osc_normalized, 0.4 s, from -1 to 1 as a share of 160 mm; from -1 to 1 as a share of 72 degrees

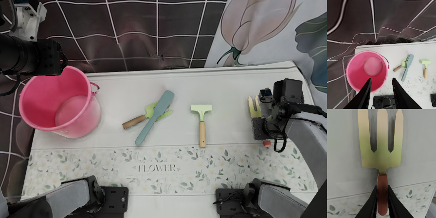R 206 -295 31, 15 -15 -98, 2 -99 16, 22. L 280 265 308, 50 -2 -87, -2 -100 1, 45. Camera -3 0 700, 40 4 -92, 2 -100 -4

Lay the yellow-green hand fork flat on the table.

[0.004, -0.001, 0.003, 0.000, 0.000, 0.000, 1.00, 0.000, 0.000, 0.000, 0.000, 0.000, 0.000, 0.04]
